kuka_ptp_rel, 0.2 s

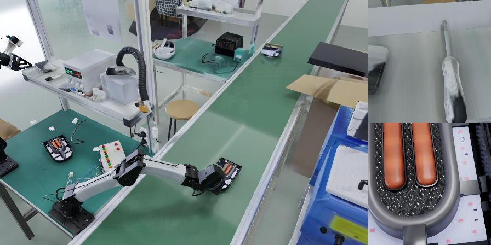R joints -51 154 129 -23 -33 -31, 475 -733 34, 78 -10 -62, -14 -99 -1, 45. L joints -4 71 112 -72 3 1, 287 253 454, 85 -10 -52, -12 -99 0, 47. Camera -316 -1040 1018, 67 43 -60, 54 -84 1

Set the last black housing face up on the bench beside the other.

R: PTP_REL {A1 0.04, A2 0.12, A3 0.15, A4 -0.05, A5 0.06, A6 -0.01}
R: GRIP(44.8)
L: GRIP(47.8)
